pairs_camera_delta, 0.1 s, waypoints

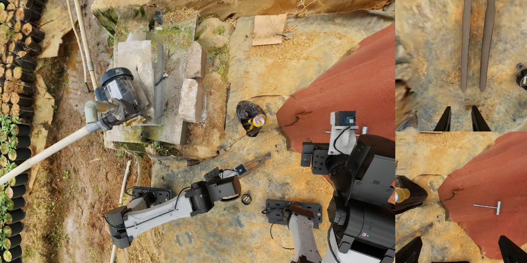R 327 28 514, 28 -45 85, 95 -1 -32, 95. L 108 183 833, 40 -7 91, 52 84 -16, 27. Camera 883, -30 -1 -95

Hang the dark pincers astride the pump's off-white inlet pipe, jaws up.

L: position x=+4 y=+4 z=+17 rotation rx=-0.3 ry=-1.4 rz=+1.0
